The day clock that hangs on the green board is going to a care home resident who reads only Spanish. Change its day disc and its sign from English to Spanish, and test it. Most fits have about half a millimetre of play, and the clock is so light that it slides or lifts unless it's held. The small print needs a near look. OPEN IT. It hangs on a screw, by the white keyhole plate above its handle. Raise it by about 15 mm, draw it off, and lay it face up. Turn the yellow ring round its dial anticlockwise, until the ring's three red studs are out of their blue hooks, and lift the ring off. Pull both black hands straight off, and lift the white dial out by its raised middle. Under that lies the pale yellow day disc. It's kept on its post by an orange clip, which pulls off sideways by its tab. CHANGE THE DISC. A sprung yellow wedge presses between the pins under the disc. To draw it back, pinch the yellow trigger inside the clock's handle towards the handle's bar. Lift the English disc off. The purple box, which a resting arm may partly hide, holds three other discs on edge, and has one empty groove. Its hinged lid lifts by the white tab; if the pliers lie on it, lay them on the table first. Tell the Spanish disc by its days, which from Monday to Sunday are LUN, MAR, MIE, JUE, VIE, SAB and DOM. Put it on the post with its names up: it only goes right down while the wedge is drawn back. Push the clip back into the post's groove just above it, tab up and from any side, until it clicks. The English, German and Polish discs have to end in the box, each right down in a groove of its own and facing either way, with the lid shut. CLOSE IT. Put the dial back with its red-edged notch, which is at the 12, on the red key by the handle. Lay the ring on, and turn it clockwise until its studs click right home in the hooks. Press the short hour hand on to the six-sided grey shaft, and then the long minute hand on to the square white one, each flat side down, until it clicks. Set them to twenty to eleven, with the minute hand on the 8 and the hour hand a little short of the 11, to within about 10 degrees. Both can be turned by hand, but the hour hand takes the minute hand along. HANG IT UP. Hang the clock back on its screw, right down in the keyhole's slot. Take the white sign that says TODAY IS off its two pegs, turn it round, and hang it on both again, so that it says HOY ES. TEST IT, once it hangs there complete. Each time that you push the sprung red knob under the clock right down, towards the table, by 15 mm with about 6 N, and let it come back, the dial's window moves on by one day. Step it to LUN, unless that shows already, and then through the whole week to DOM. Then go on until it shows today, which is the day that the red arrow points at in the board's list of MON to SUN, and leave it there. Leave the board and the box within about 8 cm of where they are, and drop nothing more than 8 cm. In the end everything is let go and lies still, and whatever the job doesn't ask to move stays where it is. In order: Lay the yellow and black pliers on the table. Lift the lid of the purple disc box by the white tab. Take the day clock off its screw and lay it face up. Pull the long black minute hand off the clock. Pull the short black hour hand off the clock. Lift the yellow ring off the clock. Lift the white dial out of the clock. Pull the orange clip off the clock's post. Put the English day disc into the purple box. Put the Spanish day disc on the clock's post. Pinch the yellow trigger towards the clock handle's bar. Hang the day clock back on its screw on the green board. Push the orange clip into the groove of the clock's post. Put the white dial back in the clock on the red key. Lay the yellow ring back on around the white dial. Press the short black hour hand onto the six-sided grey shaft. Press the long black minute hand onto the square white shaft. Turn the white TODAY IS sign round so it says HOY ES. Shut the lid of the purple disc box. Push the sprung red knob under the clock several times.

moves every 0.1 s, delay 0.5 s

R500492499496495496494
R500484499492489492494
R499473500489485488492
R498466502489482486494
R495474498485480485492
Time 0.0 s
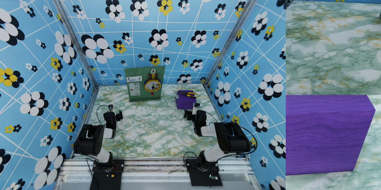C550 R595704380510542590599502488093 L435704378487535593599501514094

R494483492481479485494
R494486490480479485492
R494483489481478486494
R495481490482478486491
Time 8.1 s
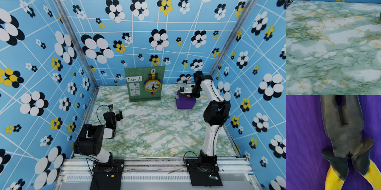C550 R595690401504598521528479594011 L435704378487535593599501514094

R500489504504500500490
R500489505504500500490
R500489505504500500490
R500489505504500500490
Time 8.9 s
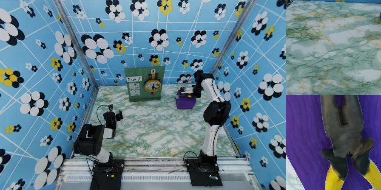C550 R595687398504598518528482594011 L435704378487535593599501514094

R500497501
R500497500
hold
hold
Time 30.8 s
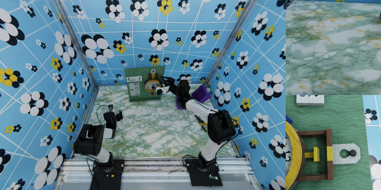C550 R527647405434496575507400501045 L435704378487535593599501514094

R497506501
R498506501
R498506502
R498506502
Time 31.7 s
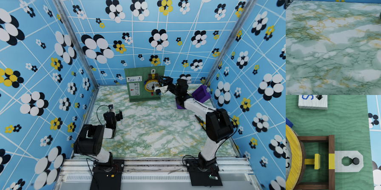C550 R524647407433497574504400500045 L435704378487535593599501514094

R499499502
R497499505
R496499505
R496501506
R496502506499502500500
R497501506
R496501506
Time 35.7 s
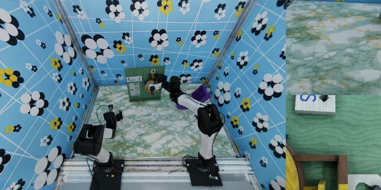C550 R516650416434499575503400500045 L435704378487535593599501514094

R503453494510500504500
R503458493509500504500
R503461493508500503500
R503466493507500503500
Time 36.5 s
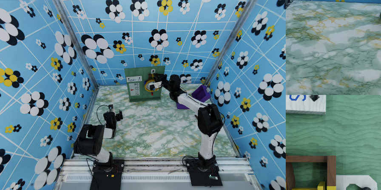C550 R515647417434499575503400501024 L435704378487535593599501514094

R502477492505500502500
R502478493505500502500
R502481493504499502500
R502483493504499501500
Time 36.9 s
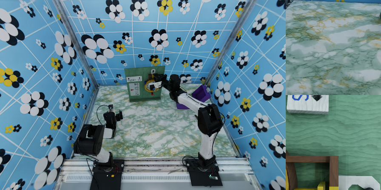C550 R515648417434501576502400502024 L435704378487535593599501514094

R501482493504499501500
R502481493504499502500
R502481493504499502500
R501481493504499502500
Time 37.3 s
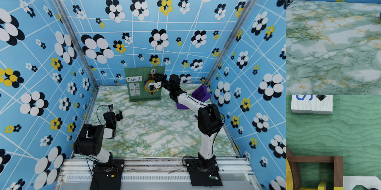C550 R515648417435502576501400504024 L435704378487535593599501514094

R501481493504499502500
R501481493504499502500
R502481493504499502500
R501482493504499502500
R502483494504500502500
R501489496503500501500
R501494498
R500496499
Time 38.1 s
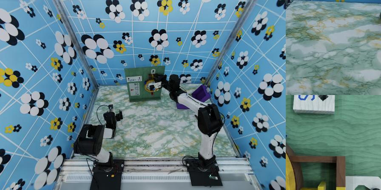C550 R515649417435503576501400504024 L435704378487535593599501514094

R500496499
R500496499
R500496499
R500496500
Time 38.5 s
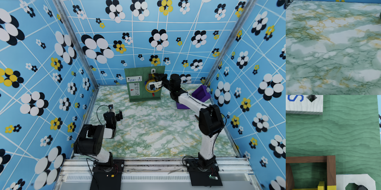C550 R516646416435501576502400503024 L435704378487535593599501514094

R500496500
R500496500
R500496500
R500496500
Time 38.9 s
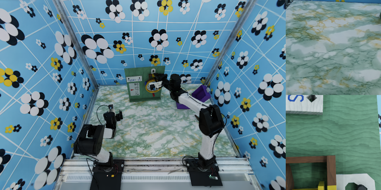C550 R516646416435501576502400502024 L435704378487535593599501514094

R500496500
R500496500
R500496500
R500496500
R500497500
R500496500
R500497500501500501476
R500500500500500500476
R500502500499500500485
R500502500499500500485
R500502500499500500485
R500502500
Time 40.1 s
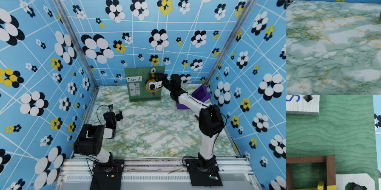C550 R516645416435499576502400501024 L435704378487535593599501514094

R500502500
R500502501
R500502500
R500502500
R500502500
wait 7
R500502501
hold
hold
hold
R501501499
R501502498
R501502498
R501501497
R501500495
R501499492
R501498491
R501497491
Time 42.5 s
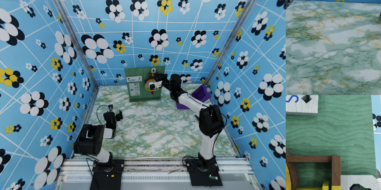C550 R516644415435499576503400500015 L435704378487535593599501514094

R500497494
R500498497
hold
hold
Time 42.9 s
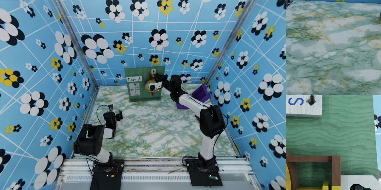C550 R516645414434500576502400502015 L435704378487535593599501514094

hold
hold
hold
hold
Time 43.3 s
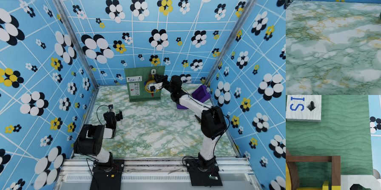C550 R516645412434500575502400502015 L435704378487535593599501514094

hold
hold
hold
hold
R502502485499503502490 L502499498497498498500
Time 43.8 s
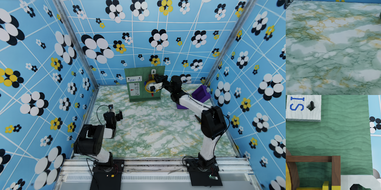C550 R516645412434499575503400501015 L435704378487535593599501514094

R504503471498505504490 L505497497493496496500
R503501471498505505490 L504496497493496496500
R503495475497508510490 L504495498492494495493
R507495481496513514490 L503500494488492494493
R510502480493517517490 L505503492485491493492
R510506480492519519490 L504501491485490493495
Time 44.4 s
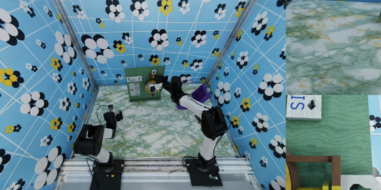C550 R516645411435499576503400501015 L435705378487536592599501514094

R511506481491520520490 L503502489484490493493
R514505483491521521490 L502505486483490493500
R515505483491522522490 L502504485483490493494
R516506484492523522490 L503503485483489493500
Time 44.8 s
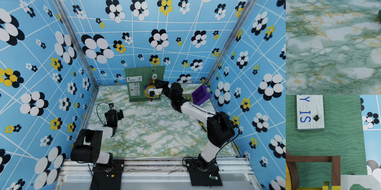C550 R516646400440498580509401504015 L438702378486542590599497517088

R515509483491523522490 L503501485483489494494
R516512483490523522490 L503501485483490494500
R516514483490523522490 L502502483483490494494
R516517483489523521490 L502505482482490494500
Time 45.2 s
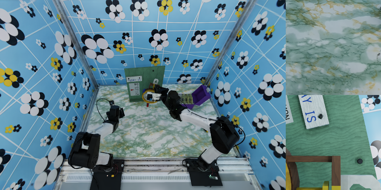C550 R515649390456498590528405511015 L441700377484555582596491525079

R515522482488523520490 L504507482481490494494
R515528482487523519490 L505507482481491494500
R514531482487523518490 L506507481481491494494
R514531482487523517490 L506506480481491493500
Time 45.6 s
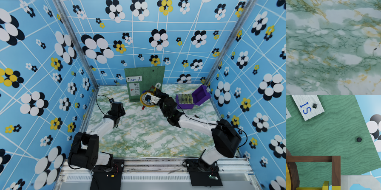C550 R516649383474498597548413511015 L443698376483565574593487533072

R513531482487523517490 L507506480481492493494
R511529483488523518490 L507505480480492493495
R510532483488523517490 L508505479480492493494
R510539483488523515490 L508504478480492493500
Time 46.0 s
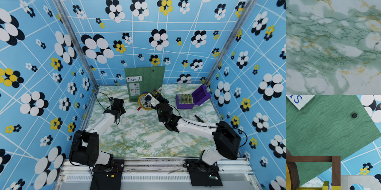C550 R518652377493503600566426507015 L445696374482575564589485543065

R511547482486523512490 L508504477480492493494
R513551480486523510490 L508504476480492493495
R516551478486524509490 L509503476480492493494
R519549476487524508490 L510503476480492493500
